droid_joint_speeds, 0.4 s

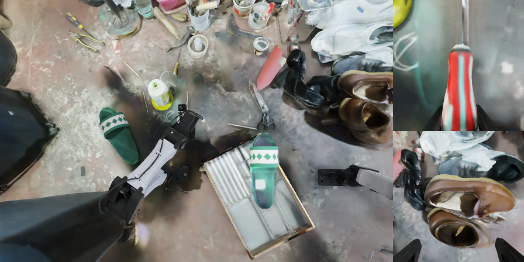R joints -12 77 100 -84 -5 -12, 281 -421 314, 47 1 -88, 2 -100 0, 92. L joints -32 68 34 -41 -8 -33, 200 290 48, 29 0 -96, 3 -100 0, 37. Camera 71 157 1011, 12 9 -99, 1 -100 -9

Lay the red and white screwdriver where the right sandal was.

[0.00, 0.00, 0.00, 0.00, 0.00, 0.00, 0.00, -0.03, 0.04, -0.10, 0.14, -0.01, -0.03, 0.75]
